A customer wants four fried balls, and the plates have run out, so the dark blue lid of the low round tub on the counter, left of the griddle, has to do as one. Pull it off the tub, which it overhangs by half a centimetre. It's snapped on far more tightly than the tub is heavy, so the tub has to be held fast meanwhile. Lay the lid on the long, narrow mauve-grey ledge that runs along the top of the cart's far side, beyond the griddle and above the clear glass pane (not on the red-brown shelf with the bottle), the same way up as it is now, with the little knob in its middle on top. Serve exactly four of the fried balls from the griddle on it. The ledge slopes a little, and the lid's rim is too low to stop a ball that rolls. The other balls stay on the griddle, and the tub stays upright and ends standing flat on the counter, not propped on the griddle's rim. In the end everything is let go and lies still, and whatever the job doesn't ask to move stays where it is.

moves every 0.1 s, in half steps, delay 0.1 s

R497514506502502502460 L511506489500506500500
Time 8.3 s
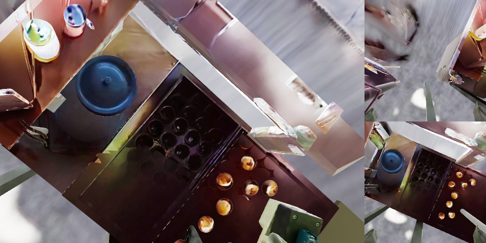C579 R534600218513590542595501469092 L403596260513587547596500472092

R495528512501502506460 L524510478500510500500
R488554523505506513460 L548516458502520498500
R479568532508508519476 L564514444508526499500
R468590539512508525488 L580518425508534497500
R464600543513510529500 L589524416508536497500
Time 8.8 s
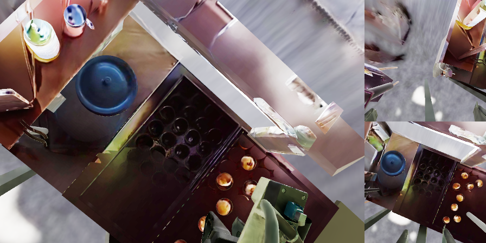C579 R534613224509589544594507466029 L414602251521588543590500457092

R458606544513512533500 L593534415506536497500
R456606544513512535500 L593538415504532496500
R455606546511512535500 L590546418504528496500
R457612546508512537500 L588552420504526496500
R457618546508512539500 L588564424502520496500
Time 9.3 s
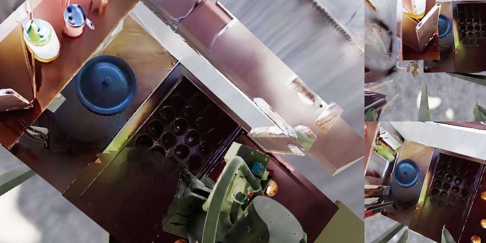C579 R529637235498585552589526461029 L436612231537586536570500429092

R458620544506512541500 L587570428502518496500
R456618544506512541500 L587586436504512496500
R454618544506512541500 L586598442504508496500
R454620540504512541500 L579618453
R454620538504510541500 L574630463504492500500
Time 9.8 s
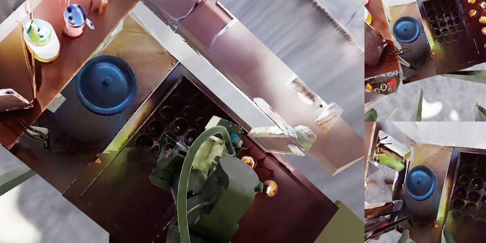C579 R525663246487578561578546458029 L459632216546583530555499417092

R456618536504508543500 L560640480504484500500
R457618532504506545500 L549648493504478500500
R457618526503500549500 L538650506504470500500
R456616522505496551500 L533650511506468501500
R460610520507492551500 L530646521508464499500
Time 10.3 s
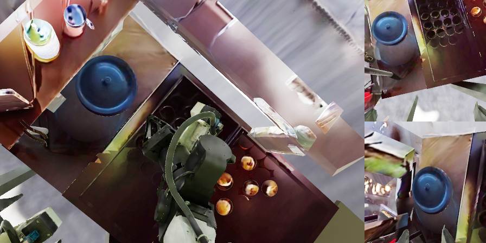C579 R519690254471570565564565459029 L473664213546582536563499422092

R467600527513490552500 L528644527510464497500
R481588532517488552500 L522638538515460495500
R481586526519484554500 L518632546519460494500
R482580520521480554500 L516620560523458490500
R481578514523476556500 L527604569528458485500
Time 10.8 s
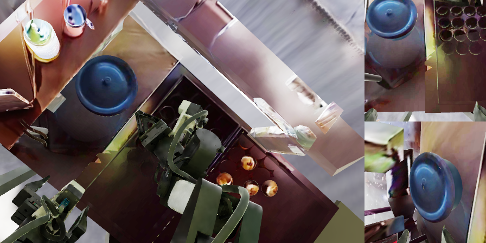C579 R516715258449553568543584467029 L478696219538577551578503437092

R481560510521476550500 L534588580532456481500
R483544506520478544500 L530582585534454479500
R487520505519480534500 L525578595536450479500
R491510505517484528500 L521574598538450482500
R496500504512488519500 L527564597540446482500
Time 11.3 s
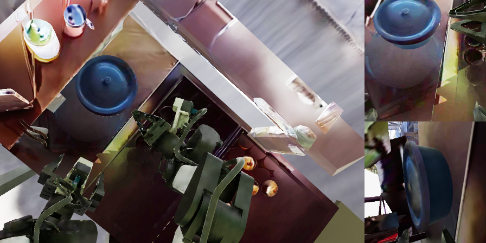C579 R514728259432532565524595478029 L484719232530562572591504459092

R496498500509492515500 L531554595542444482500
R498494502507494511500 L530534581538448484500
R500496500505496509500 L525518571534452485500
R502496502505496507500 L519502556527460487500
R502496502506498505500 L516494544523468486500
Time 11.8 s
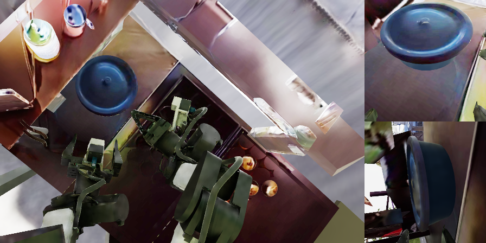C579 R513728259428527564519596481029 L491730245510546588599506486092

R502496502504498502500 L507490533519476488500
L502492524515482489500
L498494520511488493500
L496496516509490495500
L496496516508492497500
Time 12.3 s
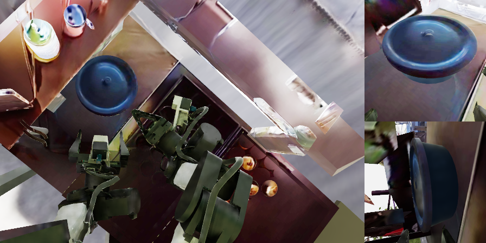C579 R513727259428525564518597483029 L493730247505541591600502494092

L497498514506494499500
L497498514506494499500
L497498512504496498500
L499498506
hold
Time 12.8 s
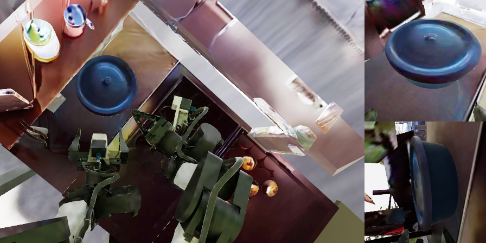C579 R513728259427525564518597482029 L492729249503539592600501497092

hold
hold
hold
R497504508 L501506508
R493508513 L504514517
R484508521 L501520528
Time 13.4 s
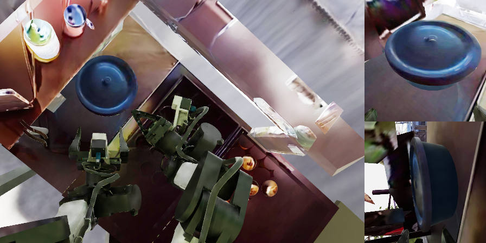C579 R513728260428525564518597483029 L493730250503538593600499497092

R478508524 L501522532
R472508523 L501520530497502506500
R474506522494502503500 L503518526497504508500
R480506516494502503500 L506516519495506506500
R487506515494504501500 L507514513495506506500
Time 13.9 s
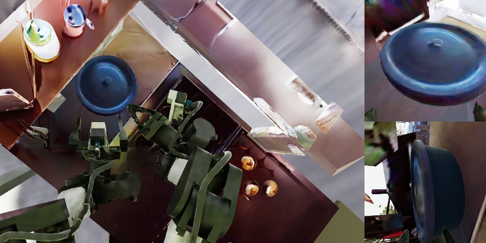C579 R510729263427524564518597485029 L492733257501536593600499500092

R491504511496504500500 L506510505495506506500
R493504509 L508508501496506504500
R493504505 L508506499496506502500
R493504505 L506506499496504502500
R493502505 L506506499496504502500
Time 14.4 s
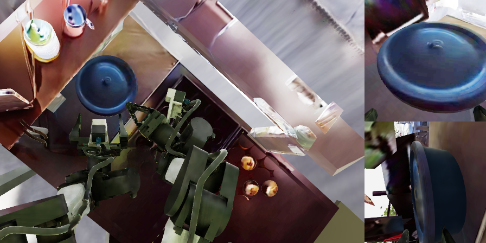C579 R509729264427524564518597484029 L492733258501536593600500499092

R493502505 L504506498496504502500
R494502503 L502506498496504502500
R494502501 L502504498
R496502500
hold
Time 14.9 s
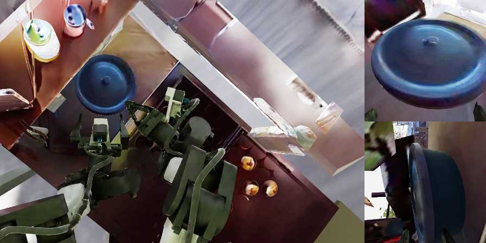C579 R509729265428525565518597483029 L493734258503538592600501497092

hold
hold
R498500498498498502471
R498500498498498502471 L498500502
R498498498500498502492 L495500506
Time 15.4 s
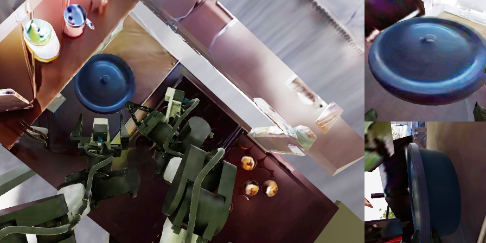C579 R509729265428525565518597482009 L493734258503538592600501497092

R498498498500498500492 L493502509
R498498498500498502492 L491510513
L487520515
L487526511
R498496500 L491528509
